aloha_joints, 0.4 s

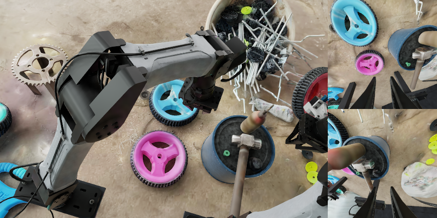R joints -30 112 84 -73 -7 -23, 287 -356 268, -9 19 -98, -15 -97 -18, 31. L joints -40 120 97 -62 8 -31, 310 -76 264, -2 -16 -99, -15 -98 16, 31. Camera -4 3 857, 43 2 -90, 26 -96 10
[-0.690, 2.101, 1.688, -1.074, 0.144, -0.550, 0.33, -0.523, 1.950, 1.471, -1.274, -0.122, -0.406, 0.32]

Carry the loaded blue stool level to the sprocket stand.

[-0.769, 2.236, 1.795, -1.039, 0.142, -0.647, 0.32, -0.537, 2.003, 1.419, -1.215, -0.117, -0.434, 0.32]
